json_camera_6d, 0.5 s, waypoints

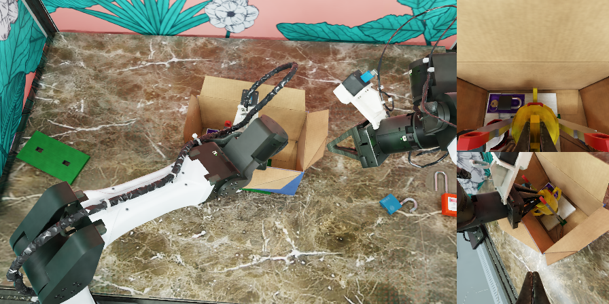R 186 -10 684, -70 15 70, 62 -35 70, 0. L 39 -32 821, 14 -35 92, 98 16 -9, 9. Camera 873, -2 -42 -91
{"right": {"position": [0.186, -0.010, 0.684], "rotation": [-0.353, -0.923, -0.151, 0.622, -0.352, 0.700], "gripper": 0.000}, "left": {"position": [0.039, -0.032, 0.821], "rotation": [0.115, -0.922, -0.369, 0.983, 0.159, -0.092], "gripper": 0.009}}

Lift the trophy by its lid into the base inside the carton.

{"right": {"position": [0.186, -0.010, 0.684], "rotation": [-0.357, -0.922, -0.150, 0.631, -0.356, 0.689], "gripper": 0.000}, "left": {"position": [0.039, -0.028, 0.828], "rotation": [0.133, -0.928, -0.348, 0.983, 0.168, -0.073], "gripper": 0.000}}
